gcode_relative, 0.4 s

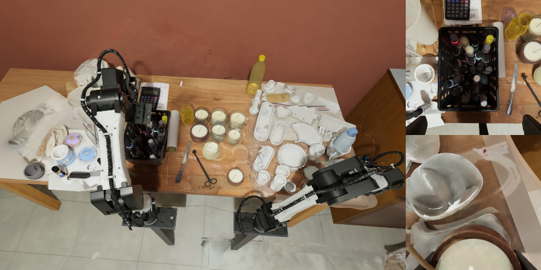R 192 -598 39, 43 -16 -89, -34 -94 0, 72. L 276 265 314, 47 0 -88, 0 -100 0, 94. Camera -191 6 968, 52 2 -85, 6 -100 1

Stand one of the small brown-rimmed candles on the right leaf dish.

T1 G91 G1 X-0.1 Y-0.4 Z-3.0 A-0.3 B-0.2 C0.0 S69.7
